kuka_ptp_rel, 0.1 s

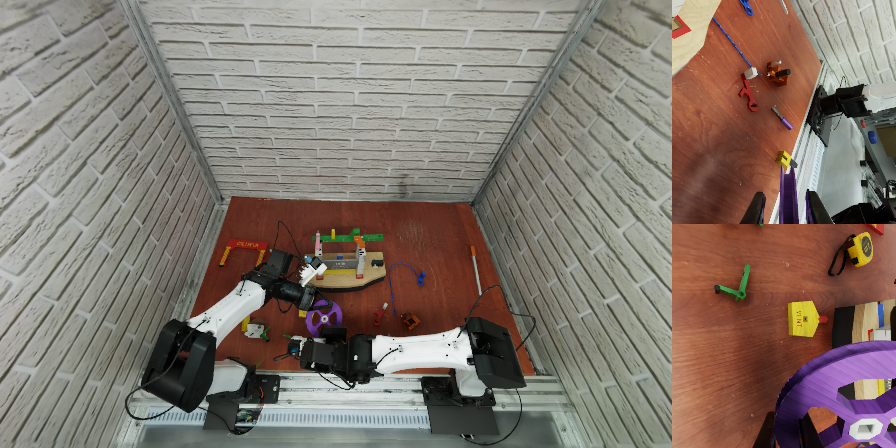R joints 86 99 67 -34 33 -13, 118 80 113, 55 32 -77, 83 -7 56, 15. L joints -20 77 43 -29 61 1, 200 74 154, -10 -90 -43, -54 -31 78, 26. Camera -107 56 915, 62 -1 -79, 1 -100 2

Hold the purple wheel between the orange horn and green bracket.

R: GRIP(0.0)
L: PTP_REL {A1 0.05, A2 0.00, A3 -0.01, A4 -0.10, A5 0.05, A6 0.14}
L: GRIP(26.2)
